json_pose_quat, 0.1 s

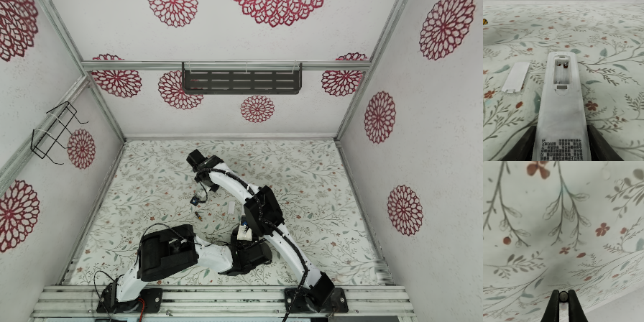R 437 80 46, 37 11 -92, 44 85 28, 9. L 248 -79 15, 90 -8 -43, -8 -100 1, 49. Camera -127 -62 887, 64 0 -77, 0 -100 0
{"right": {"position": [0.437, 0.080, 0.046], "rotation": [0.167, 0.249, 0.948, 0.103], "gripper": 0.009}, "left": {"position": [0.248, -0.079, 0.015], "rotation": [0.027, 0.845, -0.032, 0.532], "gripper": 0.049}}

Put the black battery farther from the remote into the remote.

{"right": {"position": [0.435, 0.070, 0.062], "rotation": [0.172, 0.374, 0.905, 0.110], "gripper": 0.003}, "left": {"rotation": [0.027, 0.845, -0.032, 0.533], "gripper": 0.006}}
